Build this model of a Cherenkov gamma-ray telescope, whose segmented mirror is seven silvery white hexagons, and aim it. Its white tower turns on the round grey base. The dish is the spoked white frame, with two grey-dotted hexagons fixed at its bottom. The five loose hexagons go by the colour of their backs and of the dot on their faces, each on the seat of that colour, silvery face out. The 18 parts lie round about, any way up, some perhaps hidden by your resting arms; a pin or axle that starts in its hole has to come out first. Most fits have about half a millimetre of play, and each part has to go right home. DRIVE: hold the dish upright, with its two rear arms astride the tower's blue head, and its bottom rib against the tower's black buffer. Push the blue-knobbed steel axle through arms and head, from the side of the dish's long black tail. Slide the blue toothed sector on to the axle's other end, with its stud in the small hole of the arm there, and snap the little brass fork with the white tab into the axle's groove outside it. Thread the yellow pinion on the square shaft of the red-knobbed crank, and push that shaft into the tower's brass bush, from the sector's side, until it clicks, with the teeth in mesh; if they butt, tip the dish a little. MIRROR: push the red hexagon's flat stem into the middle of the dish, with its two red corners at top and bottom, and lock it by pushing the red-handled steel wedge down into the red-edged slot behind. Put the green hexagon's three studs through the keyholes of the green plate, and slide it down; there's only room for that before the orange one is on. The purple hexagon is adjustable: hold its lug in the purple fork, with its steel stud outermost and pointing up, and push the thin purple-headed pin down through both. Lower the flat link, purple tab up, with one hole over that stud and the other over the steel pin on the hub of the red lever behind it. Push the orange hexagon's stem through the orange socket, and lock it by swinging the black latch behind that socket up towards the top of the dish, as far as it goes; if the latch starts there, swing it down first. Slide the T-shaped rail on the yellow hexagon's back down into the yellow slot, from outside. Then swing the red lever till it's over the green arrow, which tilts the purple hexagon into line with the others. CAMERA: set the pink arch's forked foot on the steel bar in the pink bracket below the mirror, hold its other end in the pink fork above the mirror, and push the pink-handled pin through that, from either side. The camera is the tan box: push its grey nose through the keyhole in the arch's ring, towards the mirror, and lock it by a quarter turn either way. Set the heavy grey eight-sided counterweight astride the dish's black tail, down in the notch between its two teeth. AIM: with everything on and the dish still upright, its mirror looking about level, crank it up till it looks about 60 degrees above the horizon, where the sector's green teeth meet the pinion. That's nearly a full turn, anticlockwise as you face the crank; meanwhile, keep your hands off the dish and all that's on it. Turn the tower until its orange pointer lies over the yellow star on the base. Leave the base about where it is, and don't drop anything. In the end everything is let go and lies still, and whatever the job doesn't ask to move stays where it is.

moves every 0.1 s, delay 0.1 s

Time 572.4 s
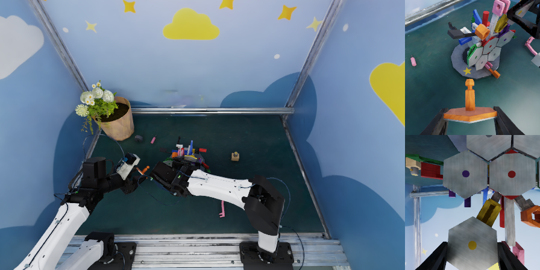C550 R483670361520545587403496524053 L433675347558555560572500431053

R497503502
R497502502
R496503502
R496504501
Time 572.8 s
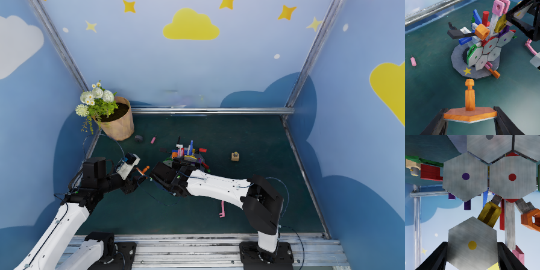C550 R482670361521545587403497525053 L433675347558555560572500431053

R497503501
R497503501
R497502500
R497502500
R498502500
R498502500
R498502500
R498502500
R498502500
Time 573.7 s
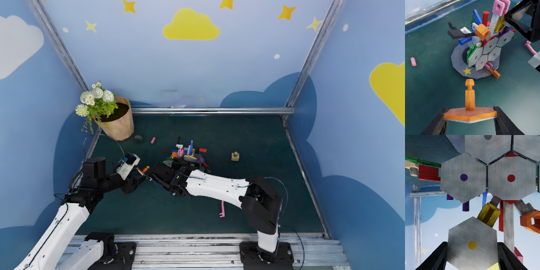C550 R482671362521544587403496525053 L433675347558555560572500431053

R498501499
hold
hold
hold
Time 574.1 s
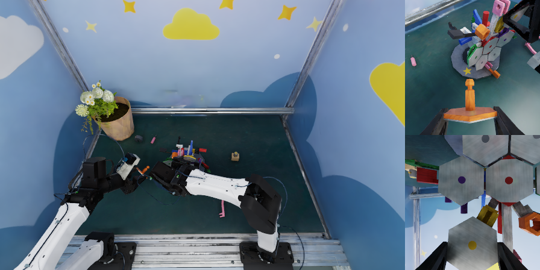C550 R482671362520546587403496525053 L433675347558555560572500431053

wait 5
R497503502
R494507504
R494508504
R494511504
R494513504
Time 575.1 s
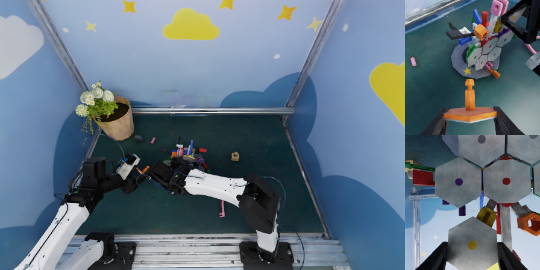C550 R481672363520545587403495525053 L433675347558555560572500431053

R493516505
R492515504
R492517505
R491520506
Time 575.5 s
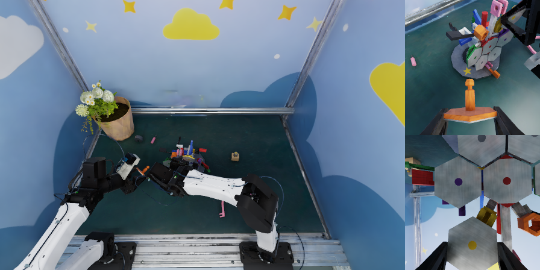C550 R480672363522543588403496526053 L433675347558555560572500431053

R490523506
R489524506
R489524506497499501490
R489524506496498501490
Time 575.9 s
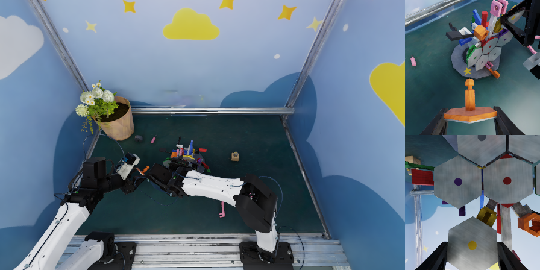C550 R480672363523541588404497527053 L433675347558555560572500431053

R490524506496498502490
R490524506495498502490
R490524506495498502490
R490524506495498502490
R490524506495498502490
R490524506495498502490
R490524506495498502490
R490524506495498502490
R490524506495498502490
R490524507495498502490
R490524506495497502490
R500500500500500500490
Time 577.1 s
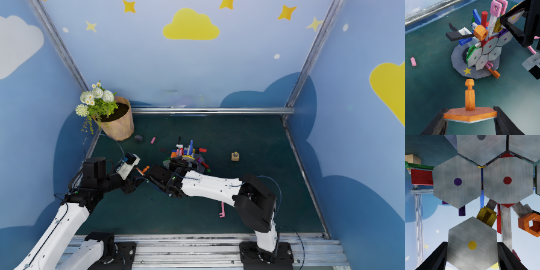C550 R480672363523540588404497527053 L433675347558555560572500431053

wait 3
R500502500497499499490
R500503499496499498490
R500502499495499498490
R500502499495499498490
R499502499495499498490
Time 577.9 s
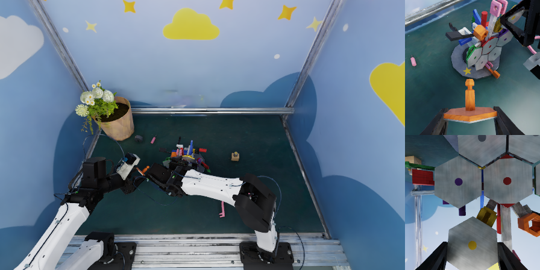C550 R480672363523543587404498527053 L433675347558555560572500431053

R499501500496499498490
R499501500497499499490
R499501500
R498501500
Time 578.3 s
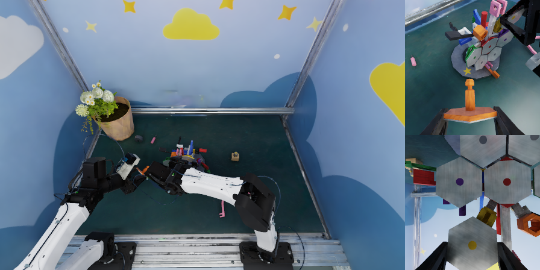C550 R480671362523546586404499526053 L433675347558555560572500431053

R497502501
R497503501
R497504502
R497506502
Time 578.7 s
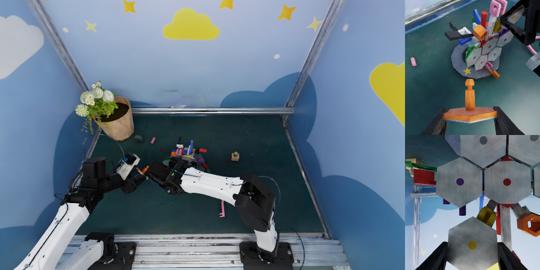C550 R480671362523546586403499526053 L433675347558555560572500431053

R497507502
R496508502
R495509502
R495510503
R495511503
R495510503
R495510503
R495510503
R495510503
R495510503
R495510503
R495510503
R495510503
R495510503
R495510503
R495510503
R495510503
R495510503
R498507502499501498490
R500504500499502498490
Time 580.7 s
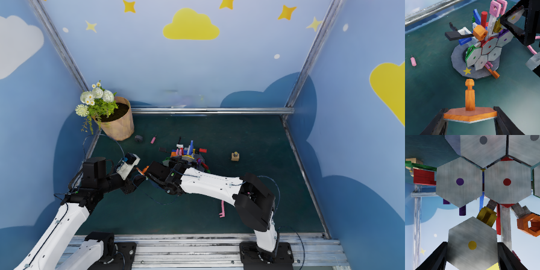C550 R480671362523546586404499526053 L433675347558555560572500431053

R499503500499502498490
R499501499500502499490
R500501499500501498514
R501501500500501498505
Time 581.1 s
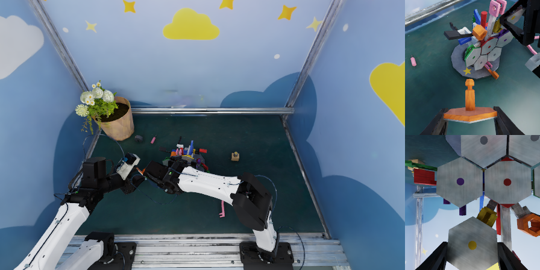C550 R480671362525547585404499529054 L433675347558555560572500431053

R501503500
R498504501
R499505500
R499506501
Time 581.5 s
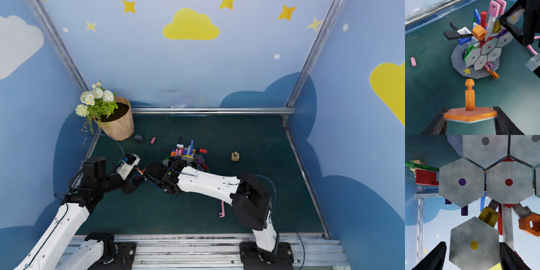C550 R480671362526547584404500529058 L433675347558555560572500431053

R499506501
R499506501
R499506501501500498460
R499506501501500498460
R500506501501500498460
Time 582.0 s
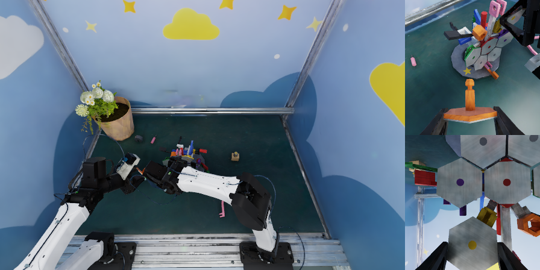C550 R479672362525547585404499529053 L433675347558555560572500431053

R501506501500500498460
R501506501500500498460
R500506501
R500505500
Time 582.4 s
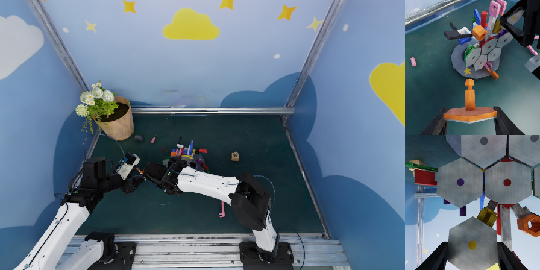C550 R479672362526546585404500529053 L433675347558555560572500431053

R500505500
R499505500
R499505500
R500504500
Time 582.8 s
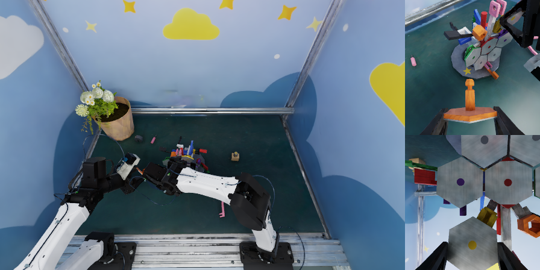C550 R479672362526545586404500529053 L433675347558555560572500431053

R500504500
R499503500
R499503500
R499502500
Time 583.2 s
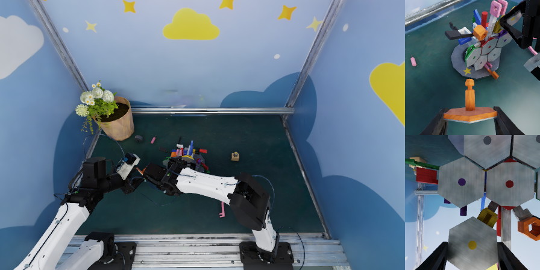C550 R480672362527544586404502529053 L433675347558555560572500431053

R499502500
R499502500
R499502500
hold
R501499498
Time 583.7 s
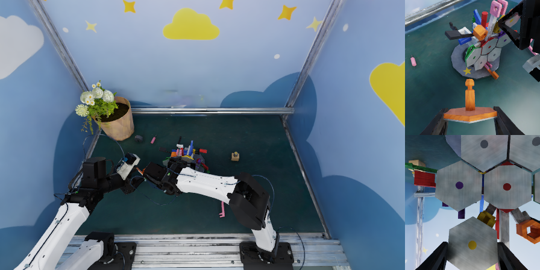C550 R479673363526546585404500529053 L433675347558555560572500431053

R501498498
R501498498
R502497499
R500500500501502500490
R497503502501504502490
R496505503501504502490
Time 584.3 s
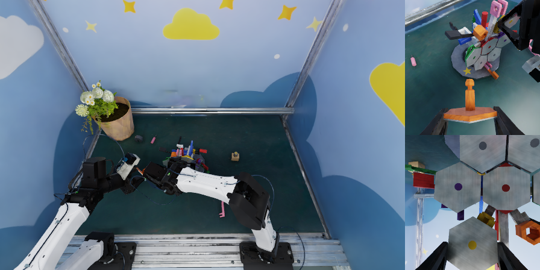C550 R479674363526546585404500530053 L433675347558555560572500431053

R497502503501503501490
R499498501
R499497501
R498498502
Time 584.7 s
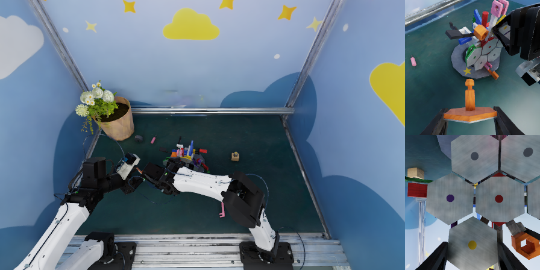C550 R477677364527547584405498532053 L433675347558555560572500431053

R498499502
R498500502
R498502502
R498502502
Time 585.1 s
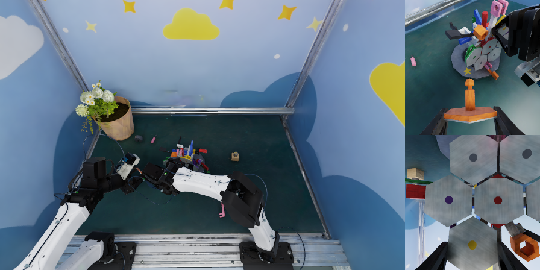C550 R477677364527547584405498532053 L433675347558555560572500431053

R498502502
R497502502
R497501501
R497502501
R497502501
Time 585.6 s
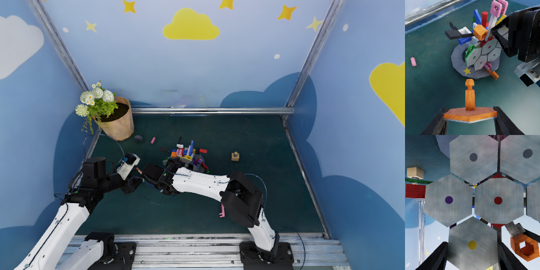C550 R477677364528546584405499532053 L433675347558555560572500431053

R498502501
R498502501
R498502500
R498502500
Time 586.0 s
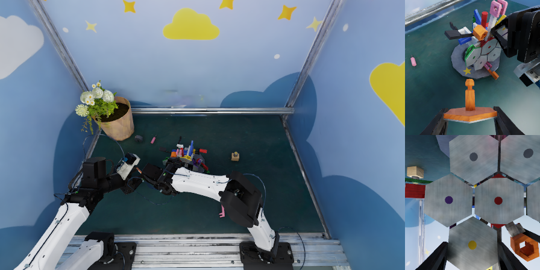C550 R477677364528545584405499532053 L433675347558555560572500431053

R498502500
R498502500
R498502500
R499502500
R499502500
R498502500
R499501500500500500514
R499499499500499499507
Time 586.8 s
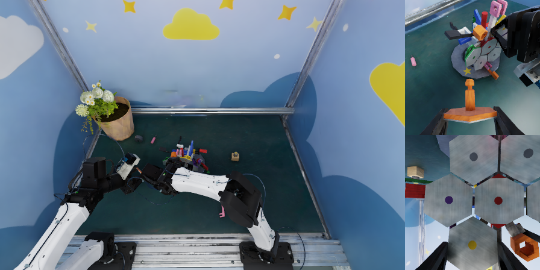C550 R477677364529545584405499532054 L433675347558555560572500431053

R500500499500500499506
R503489501504500500500
R503479499506499501500
R502477496507498501500
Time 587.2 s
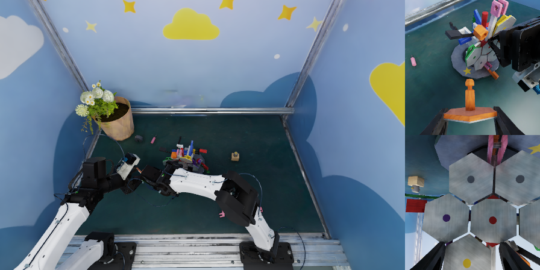C550 R475684363527551582405501531061 L433675347558555560572500431053

R500472488507494500500
R498467481507490501500
R503465476506495508500
R507464477506501515500
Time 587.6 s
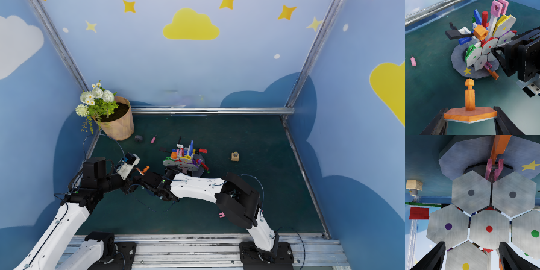C550 R474686357521553582403503523061 L433675347558555560572500431053

R512470479503510526466
R517478477499515532466
R520481478495520538482
R520481479493523541500
